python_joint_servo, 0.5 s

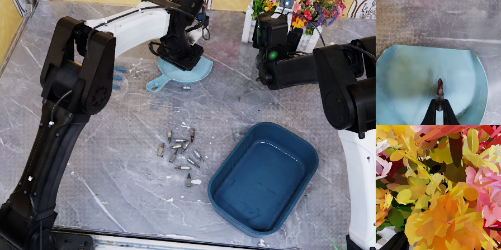R joints 21 137 83 35 34 11, 602 -178 93, 93 -26 -25, -26 -96 0, 67. L joints -26 142 118 -47 1 3, 500 62 28, 29 -15 -95, -49 -87 -1, 10. Camera -118 -4 726, 52 5 -85, 9 -100 -1
right.servo_j([0.366, 2.388, 1.457, 0.604, 0.599, 0.198])
right.gripper.move(0.067)
left.servo_j([-0.455, 2.477, 2.064, -0.825, 0.016, 0.060])
left.gripper.move(0.010)

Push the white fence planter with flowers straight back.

right.servo_j([0.361, 2.419, 1.499, 0.547, 0.566, 0.194])
left.servo_j([-0.443, 2.491, 2.066, -0.812, 0.039, 0.082])
left.gripper.move(0.000)
